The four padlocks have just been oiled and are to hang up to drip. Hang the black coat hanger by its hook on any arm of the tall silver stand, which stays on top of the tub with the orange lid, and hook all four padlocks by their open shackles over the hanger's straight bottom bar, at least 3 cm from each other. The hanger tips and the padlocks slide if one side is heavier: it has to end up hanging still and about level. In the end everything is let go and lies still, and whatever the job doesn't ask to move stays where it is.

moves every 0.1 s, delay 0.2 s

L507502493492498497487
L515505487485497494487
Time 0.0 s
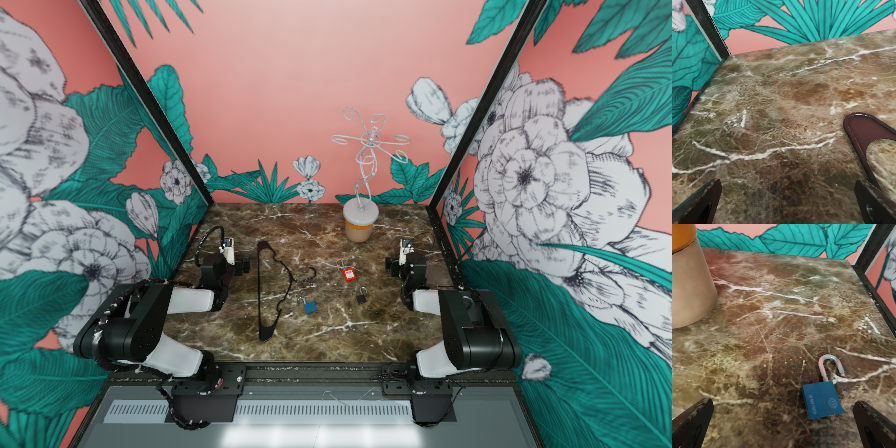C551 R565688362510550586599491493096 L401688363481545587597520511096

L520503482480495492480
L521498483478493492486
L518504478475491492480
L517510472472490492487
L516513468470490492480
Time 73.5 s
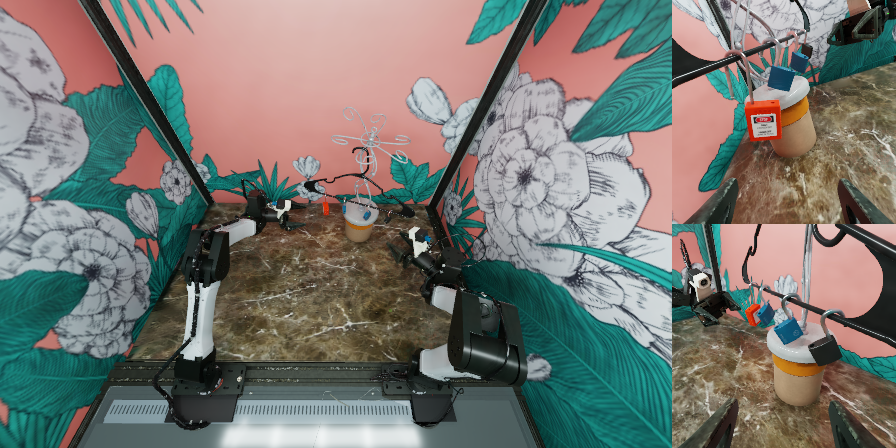C551 R550655360436504577577500564062 L471667395600507505503532405072

L500504499
L500503499
hold
hold
hold
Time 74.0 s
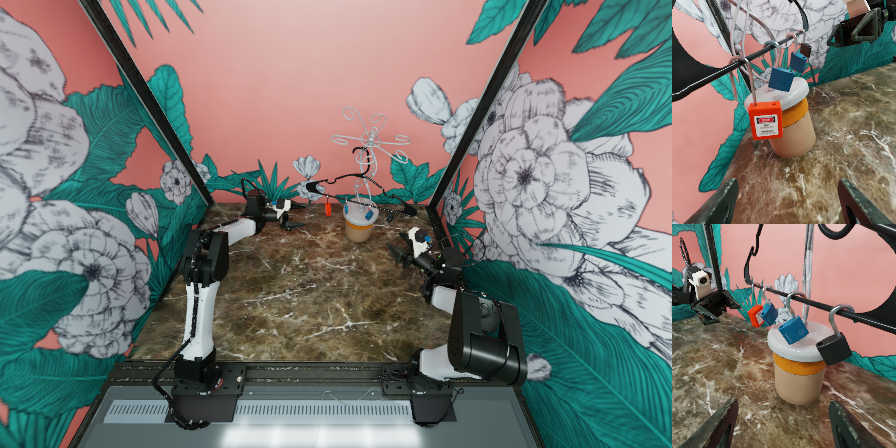C551 R550655360436504576577500564062 L470666395600507505503531405072

hold
hold
hold
hold
hold
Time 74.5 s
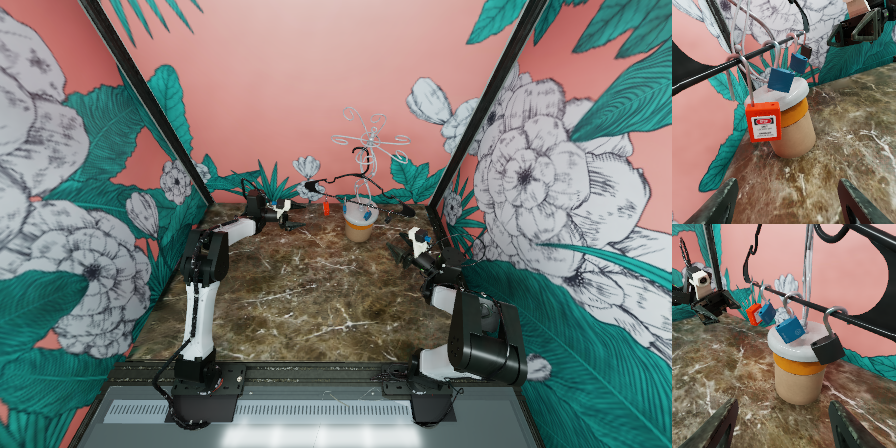C551 R550655360436504576577500564062 L470666395600507505503531405072

hold
hold
hold
hold
hold
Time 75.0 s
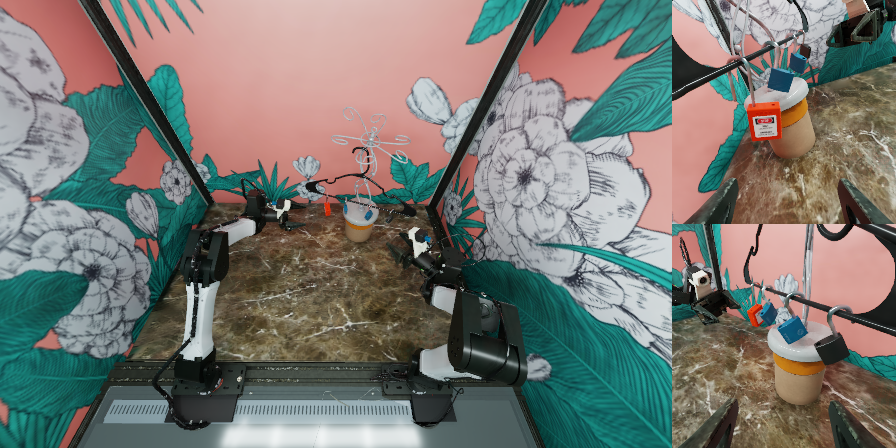C551 R550655360436504576577500564062 L470666395600507505503531405072

hold
hold
hold
hold
hold
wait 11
done
